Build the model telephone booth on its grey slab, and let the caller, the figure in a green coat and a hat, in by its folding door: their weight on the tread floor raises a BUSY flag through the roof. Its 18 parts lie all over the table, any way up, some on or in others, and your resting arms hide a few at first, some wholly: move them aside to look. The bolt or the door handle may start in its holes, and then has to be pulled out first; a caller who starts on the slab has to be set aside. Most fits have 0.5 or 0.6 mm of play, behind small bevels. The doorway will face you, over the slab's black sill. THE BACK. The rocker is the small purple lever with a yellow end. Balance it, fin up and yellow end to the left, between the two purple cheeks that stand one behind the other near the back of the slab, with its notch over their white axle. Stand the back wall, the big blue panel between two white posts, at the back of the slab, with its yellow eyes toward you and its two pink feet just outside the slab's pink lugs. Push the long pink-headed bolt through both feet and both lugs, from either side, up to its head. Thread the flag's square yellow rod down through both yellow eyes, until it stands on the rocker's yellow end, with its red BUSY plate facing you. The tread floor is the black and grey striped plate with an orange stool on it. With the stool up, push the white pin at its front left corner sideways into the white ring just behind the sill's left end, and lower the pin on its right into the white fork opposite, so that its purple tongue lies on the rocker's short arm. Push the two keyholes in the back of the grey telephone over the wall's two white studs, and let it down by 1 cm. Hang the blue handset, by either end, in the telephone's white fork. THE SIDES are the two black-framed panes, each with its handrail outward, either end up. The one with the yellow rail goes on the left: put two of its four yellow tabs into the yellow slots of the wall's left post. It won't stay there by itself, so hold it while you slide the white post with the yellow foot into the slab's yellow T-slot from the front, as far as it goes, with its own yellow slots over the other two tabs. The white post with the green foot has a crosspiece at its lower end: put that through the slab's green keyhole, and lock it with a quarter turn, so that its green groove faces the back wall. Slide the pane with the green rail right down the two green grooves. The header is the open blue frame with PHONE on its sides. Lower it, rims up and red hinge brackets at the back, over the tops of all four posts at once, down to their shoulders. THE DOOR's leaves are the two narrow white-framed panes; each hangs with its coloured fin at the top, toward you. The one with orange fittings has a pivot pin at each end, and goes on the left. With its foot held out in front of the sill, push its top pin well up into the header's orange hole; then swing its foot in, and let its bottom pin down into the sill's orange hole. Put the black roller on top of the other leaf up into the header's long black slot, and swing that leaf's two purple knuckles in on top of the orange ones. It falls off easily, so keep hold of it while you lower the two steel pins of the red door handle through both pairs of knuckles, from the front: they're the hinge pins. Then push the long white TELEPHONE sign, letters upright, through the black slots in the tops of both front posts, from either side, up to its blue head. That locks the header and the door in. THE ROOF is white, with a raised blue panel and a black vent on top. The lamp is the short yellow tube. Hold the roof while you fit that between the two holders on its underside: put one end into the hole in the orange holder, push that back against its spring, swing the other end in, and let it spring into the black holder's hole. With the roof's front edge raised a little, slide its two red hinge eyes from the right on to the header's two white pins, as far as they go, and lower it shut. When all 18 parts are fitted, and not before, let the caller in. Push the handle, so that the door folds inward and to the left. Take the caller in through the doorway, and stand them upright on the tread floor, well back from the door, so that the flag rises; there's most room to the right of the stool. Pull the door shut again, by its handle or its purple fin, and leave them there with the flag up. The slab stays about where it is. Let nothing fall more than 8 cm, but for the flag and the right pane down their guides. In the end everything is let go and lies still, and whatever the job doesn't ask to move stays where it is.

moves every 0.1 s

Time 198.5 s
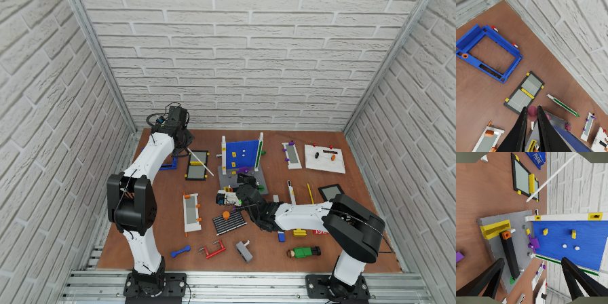C551 R515696369472547584503414550087 L456678407494582557570463561013

L478515506501481493490
L474511504501482493490
L470510500499483492490
L468511497498484491490
L474520490493488489490
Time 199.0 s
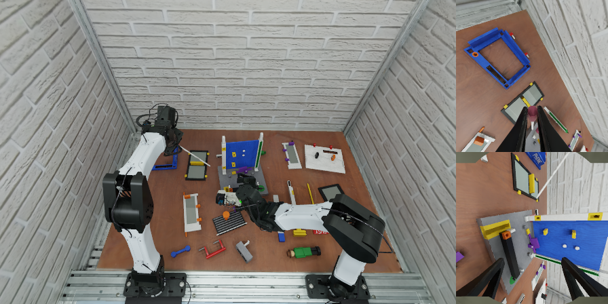C551 R515696369472547584503414550087 L444679409489581558551455573013

L484528484489492486490
L497537479485496485490
L505543475483498484490
L511545474482499484490
L512543473482498484490
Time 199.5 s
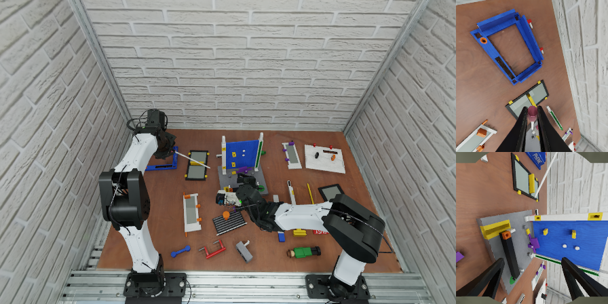C551 R515696369472547584503414550087 L441688405500588548538456581013

L512538475483497484490
L511536476484496484490
L510533478485495484490
L510532478485494484490
L509530480486492484490
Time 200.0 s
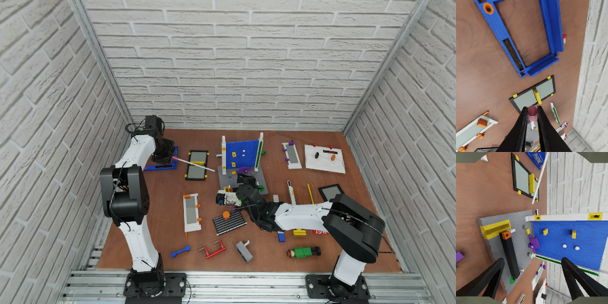C551 R515696369472547584503414550087 L442696401512592538525460588013

L509528481486491484490
L508527483487489485490
L506525485487488486490
L505523486488488487490
L503522488489488488490
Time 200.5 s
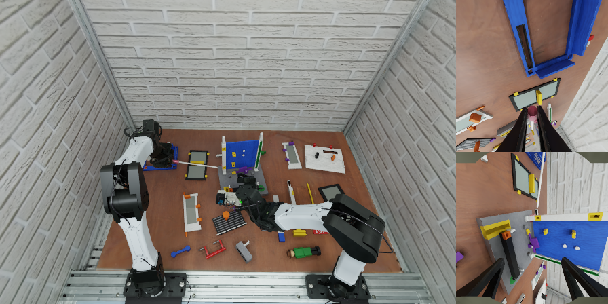C551 R515696369472547584503414550087 L442702400521592533509464593013

L503521488490489490490
L503520487490490491490
L504520486490492492490
L504520486490493493490
L505520485489493493490
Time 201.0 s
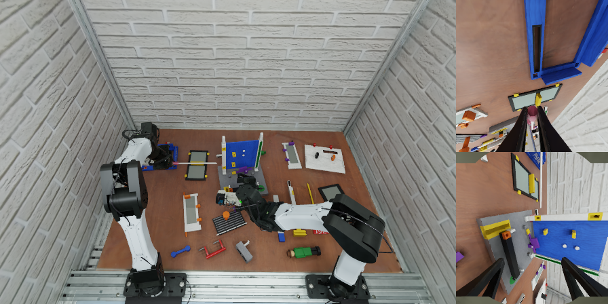C551 R515696369472547584503414550087 L441705400525592531494470595013

L505521484489494493490
L506521483489494493490
L505521482488494493490
L506520484490496494490
L507519485491497495490
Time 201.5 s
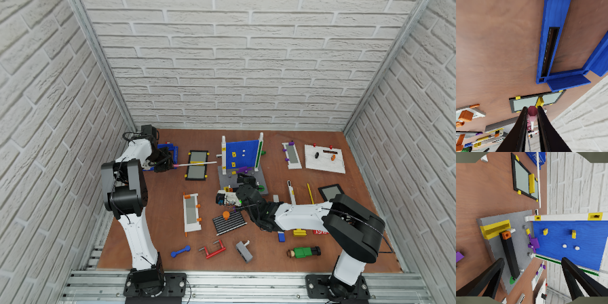C551 R515696369472547584503414550087 L441709398527592528486475596013

L509519488493498496490
L510520490494499497490
L510519491495500497490
L510519489494500497490
L510518487493500497490
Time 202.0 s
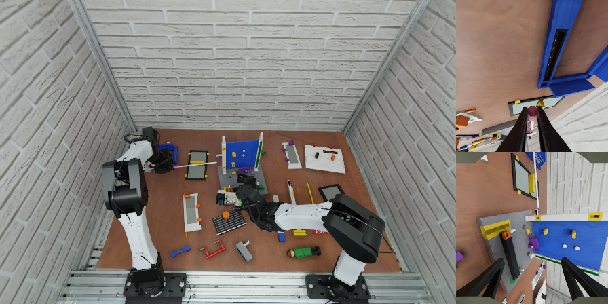C551 R515696369472547584503414550087 L441712399527592528484475596013

L511518486493501497490
L513519485492501497490
L514519484492501497490
L513517485492502497490
L511514485493501497490
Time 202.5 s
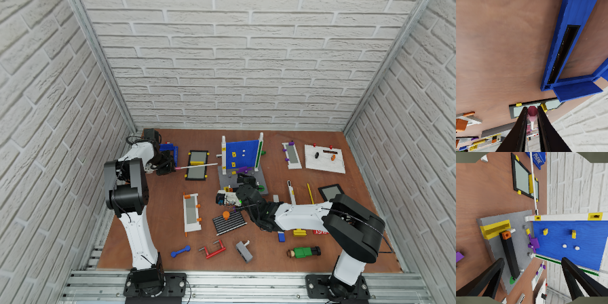C551 R515696369472547584503414550087 L442714398527592527484477596013

L510512486493501498490
L509512486493501498490
L509511486494501498490
L509511486494501498490
L508510487494501498490
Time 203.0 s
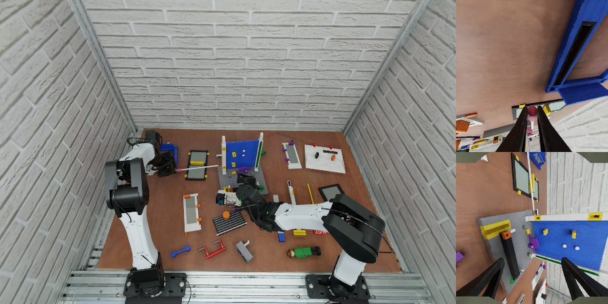C551 R515696369472547584503414550087 L444716397528593525484479596013

L506506492496501498490
L503503495497501499490
L501501497
L500500498
hold
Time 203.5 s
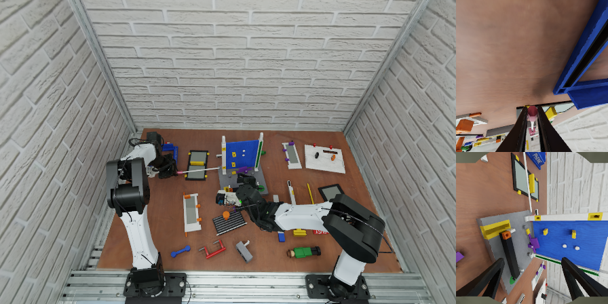C551 R515696369472547584503414550087 L445717395529593521484483597013

L500498501
L500498502
L500498502
L500498502
L500498502
L500498502
L500498502
L500498502
L499499502
L499499502
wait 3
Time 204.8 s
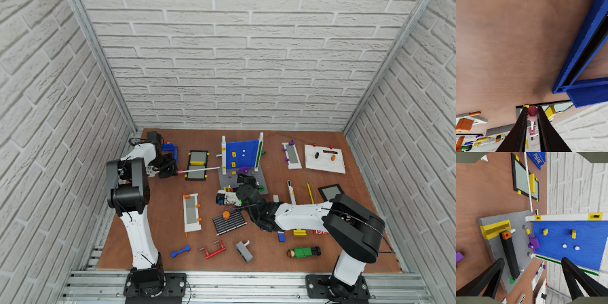C551 R515696369472547584503414550087 L445717395529593522484482597013

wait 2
L501501500
L502500500
L503500501
L504500501
L503500501
L503500501
L502500501
L502500501
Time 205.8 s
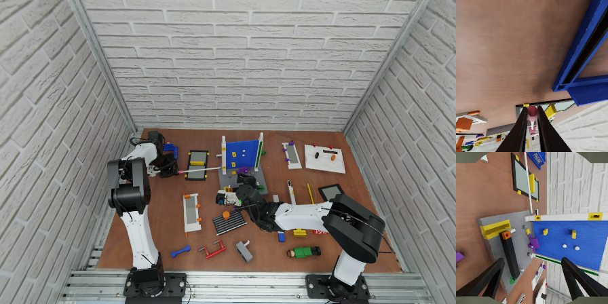C551 R515696369472547584503414550087 L446717395530593522485482597013

L502501501
L502501501
hold
hold
hold
